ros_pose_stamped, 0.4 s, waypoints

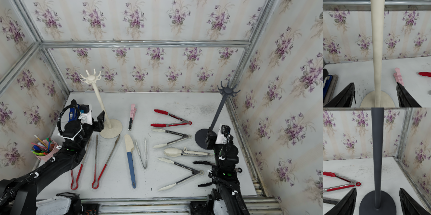R 303 -342 201, 99 -11 -10, -11 -99 0, 63. L 389 237 233, 98 -15 -10, -15 -99 0, 64. Camera -136 -58 891, 65 -2 -76, -2 -100 2
right_pose: {position: {x: 0.3028, y: -0.3417, z: 0.2008}, orientation: {x: 0.740, y: -0.041, z: 0.670, w: 0.038}}
right_gripper: {position: 0.0635}
left_pose: {position: {x: 0.3889, y: 0.2370, z: 0.2331}, orientation: {x: 0.740, y: -0.057, z: 0.668, w: 0.050}}
left_gripper: {position: 0.0636}

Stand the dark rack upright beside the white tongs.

right_pose: {position: {x: 0.2987, y: -0.3417, z: 0.2007}, orientation: {x: 0.741, y: -0.041, z: 0.669, w: 0.036}}
right_gripper: {position: 0.0642}
left_pose: {position: {x: 0.3889, y: 0.2370, z: 0.2330}, orientation: {x: 0.741, y: -0.057, z: 0.668, w: 0.050}}
left_gripper: {position: 0.0639}
